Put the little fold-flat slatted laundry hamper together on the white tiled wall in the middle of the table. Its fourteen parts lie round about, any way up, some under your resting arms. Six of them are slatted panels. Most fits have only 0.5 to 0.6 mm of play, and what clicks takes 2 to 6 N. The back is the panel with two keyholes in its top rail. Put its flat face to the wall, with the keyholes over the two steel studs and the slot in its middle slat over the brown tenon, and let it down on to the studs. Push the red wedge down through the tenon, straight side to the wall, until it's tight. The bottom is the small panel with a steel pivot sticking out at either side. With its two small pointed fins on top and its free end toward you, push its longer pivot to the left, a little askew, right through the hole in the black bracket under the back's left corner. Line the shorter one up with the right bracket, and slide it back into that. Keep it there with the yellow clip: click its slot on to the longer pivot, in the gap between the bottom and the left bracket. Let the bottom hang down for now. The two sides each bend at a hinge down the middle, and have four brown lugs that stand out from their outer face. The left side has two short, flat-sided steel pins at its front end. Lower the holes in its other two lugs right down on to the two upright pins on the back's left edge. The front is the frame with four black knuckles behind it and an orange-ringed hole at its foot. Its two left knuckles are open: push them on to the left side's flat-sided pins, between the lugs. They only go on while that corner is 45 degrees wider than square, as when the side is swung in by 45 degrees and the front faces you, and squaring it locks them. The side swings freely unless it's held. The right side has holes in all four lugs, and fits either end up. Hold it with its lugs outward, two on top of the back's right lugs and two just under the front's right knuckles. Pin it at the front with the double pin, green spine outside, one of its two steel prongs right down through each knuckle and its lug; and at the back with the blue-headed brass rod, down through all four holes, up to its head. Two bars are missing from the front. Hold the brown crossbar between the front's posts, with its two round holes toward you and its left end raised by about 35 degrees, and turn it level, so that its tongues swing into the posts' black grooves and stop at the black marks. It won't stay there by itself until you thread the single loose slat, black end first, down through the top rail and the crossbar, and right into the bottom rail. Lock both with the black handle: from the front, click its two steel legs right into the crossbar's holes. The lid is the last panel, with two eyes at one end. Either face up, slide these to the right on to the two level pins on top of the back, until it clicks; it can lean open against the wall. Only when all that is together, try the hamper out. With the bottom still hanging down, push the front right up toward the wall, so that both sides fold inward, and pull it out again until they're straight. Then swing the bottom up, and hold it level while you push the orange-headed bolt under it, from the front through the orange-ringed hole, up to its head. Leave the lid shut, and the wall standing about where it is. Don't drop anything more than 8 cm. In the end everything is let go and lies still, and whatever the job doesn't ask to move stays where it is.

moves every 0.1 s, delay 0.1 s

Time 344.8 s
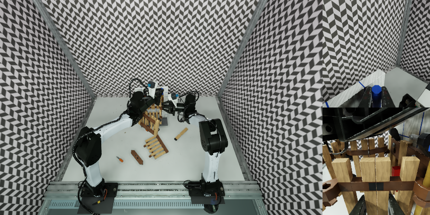C551 R497664387401499510510502599025 L502640400564497577577497436011

L503512500498501503500
L503512500498501503500
L503512500498501503500
L503512500498501503500
L503511500498501503500
L503511500498501503500
L502510500498501502500
L502510500498500502500
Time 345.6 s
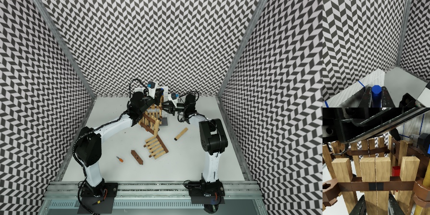C551 R497664387400499510510502599025 L502640400564497577577498436011

L502508500
L502506501
L501502500
hold
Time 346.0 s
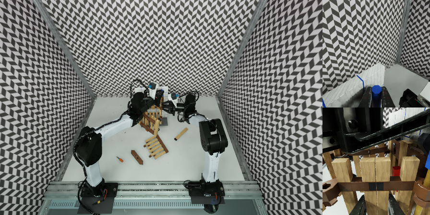C551 R497664387400499510510502599025 L503643400564500577577498436011

L500498500
L500498500
L500498500
L500498500
L500498500
L500498500
L500498500
L500498500
R500501500 L500498500500500500514
R499501500 L501498500500500500506
L500500500
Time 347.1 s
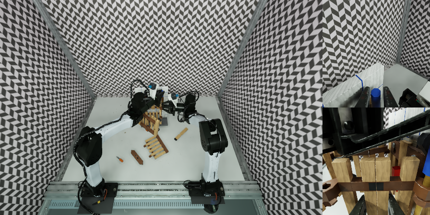C551 R497664387400499510510502599025 L503643400565500576576498435021

L498501502499500501500
L497509501493500506500
L496517500486500512500
L494522497479500519500
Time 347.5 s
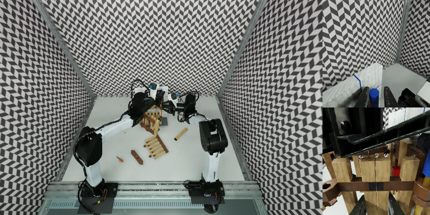C551 R497664387401499510510502599025 L504644400564505577577498436017

L491524492474500523500
L489519490473500525500
L489513490474500524500
L495494498484500516500
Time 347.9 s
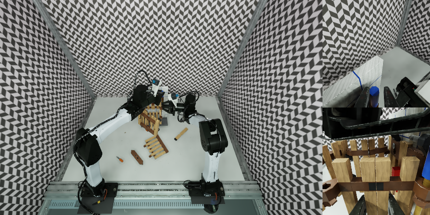C551 R497664387401499510510501599025 L503642399561531573577498436017

L501482504492500510500
L500492504495500506500
L497502502496500505500
L494511500496499505500
